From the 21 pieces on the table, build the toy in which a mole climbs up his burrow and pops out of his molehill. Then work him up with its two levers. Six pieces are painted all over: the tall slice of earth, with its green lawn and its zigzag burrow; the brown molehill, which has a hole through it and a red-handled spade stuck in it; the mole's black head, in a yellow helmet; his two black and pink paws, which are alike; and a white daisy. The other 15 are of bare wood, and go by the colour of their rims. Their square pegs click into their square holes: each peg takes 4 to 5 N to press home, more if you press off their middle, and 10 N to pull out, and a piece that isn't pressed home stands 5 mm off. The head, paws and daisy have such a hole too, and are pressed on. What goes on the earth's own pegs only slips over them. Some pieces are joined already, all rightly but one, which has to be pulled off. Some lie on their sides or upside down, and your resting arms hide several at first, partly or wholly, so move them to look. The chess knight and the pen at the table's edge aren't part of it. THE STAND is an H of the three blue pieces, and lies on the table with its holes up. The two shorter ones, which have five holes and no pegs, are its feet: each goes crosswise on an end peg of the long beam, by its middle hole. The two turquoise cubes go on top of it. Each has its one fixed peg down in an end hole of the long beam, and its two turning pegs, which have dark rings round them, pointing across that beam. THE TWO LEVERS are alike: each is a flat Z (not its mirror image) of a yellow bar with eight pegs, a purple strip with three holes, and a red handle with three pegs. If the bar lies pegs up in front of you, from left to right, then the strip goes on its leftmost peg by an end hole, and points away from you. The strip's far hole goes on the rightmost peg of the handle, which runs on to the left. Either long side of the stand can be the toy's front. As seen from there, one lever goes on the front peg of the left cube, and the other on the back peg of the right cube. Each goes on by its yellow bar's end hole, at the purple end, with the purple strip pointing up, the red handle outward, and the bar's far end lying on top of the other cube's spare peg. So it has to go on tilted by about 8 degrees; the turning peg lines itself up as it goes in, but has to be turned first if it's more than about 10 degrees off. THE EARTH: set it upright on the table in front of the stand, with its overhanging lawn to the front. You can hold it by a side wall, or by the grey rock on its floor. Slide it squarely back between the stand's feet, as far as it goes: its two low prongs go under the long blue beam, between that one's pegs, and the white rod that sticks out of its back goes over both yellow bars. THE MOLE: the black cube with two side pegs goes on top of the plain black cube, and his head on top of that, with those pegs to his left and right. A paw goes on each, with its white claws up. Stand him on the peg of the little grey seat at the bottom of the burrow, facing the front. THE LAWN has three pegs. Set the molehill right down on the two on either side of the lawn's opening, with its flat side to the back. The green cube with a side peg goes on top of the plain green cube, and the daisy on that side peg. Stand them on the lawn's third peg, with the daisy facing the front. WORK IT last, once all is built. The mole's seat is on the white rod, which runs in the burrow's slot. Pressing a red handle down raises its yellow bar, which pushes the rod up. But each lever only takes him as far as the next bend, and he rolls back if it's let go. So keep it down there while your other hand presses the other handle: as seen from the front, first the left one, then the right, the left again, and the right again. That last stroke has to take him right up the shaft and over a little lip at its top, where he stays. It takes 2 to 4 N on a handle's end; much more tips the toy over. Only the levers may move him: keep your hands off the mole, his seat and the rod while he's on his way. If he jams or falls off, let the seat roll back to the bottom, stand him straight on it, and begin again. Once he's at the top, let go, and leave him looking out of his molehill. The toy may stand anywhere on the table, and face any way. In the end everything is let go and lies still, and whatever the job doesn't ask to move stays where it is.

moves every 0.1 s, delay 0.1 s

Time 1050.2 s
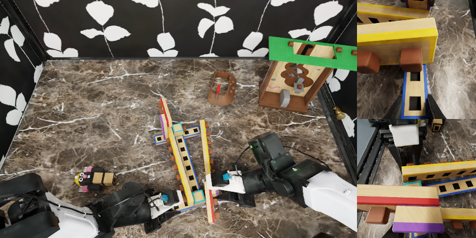C558 R520661286425566496495500600031 L497678281580556521526500403031

R496495506504499501490 L510486501503503494490
R496495506504499501490 L510486500503503494490
R496495506504499501490 L510486500503503494490
R496496506504499501490 L510486501503503494490
R496496506504500501490 L509486501503503494490
R496496506504500501490 L509486501503503494490
R496496506504500501490 L510486500503503494490
R501493503504500502490 L506491501502502496490
R505490501503499502490 L503495501501501498490
R508488499503499502490 L501498501500500499490
R508489496 L499500501
R504491495 L498503500
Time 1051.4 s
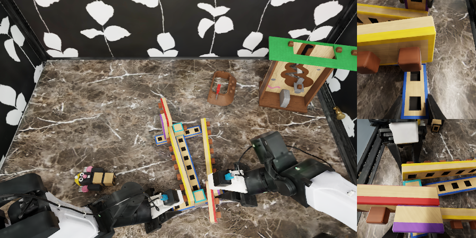C558 R522660287425566498495498600031 L498677280582554521525500403031

R499492495 L495506502499498503490
R497494495 L494508504500496505490
R496494496 L493509505500496505490
R494493496 L493509505500496505490
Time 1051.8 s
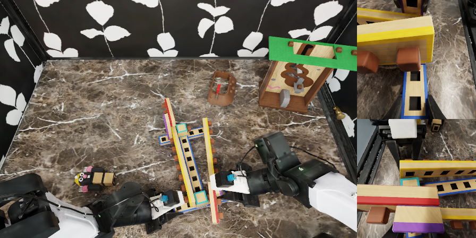C558 R522659286425566498495498600031 L499676279583552519522499403031

R491493496 L493509506500496505490
R491493496 L493508506500496505490
R489492497500499504490 L493508506500496504490
R487491497501499505490 L494507506500496504490
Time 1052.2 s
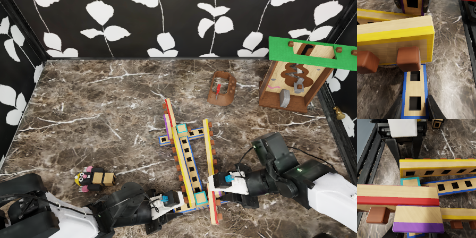C558 R522660286427568498496499600031 L499676279583553518522499402031

R487490497501499506490 L494507506500495504490
R487489497501498507490 L494506506500495504490
R488488498502498508490 L494506506500495504490
R488487498502497508490 L494506506500496504490
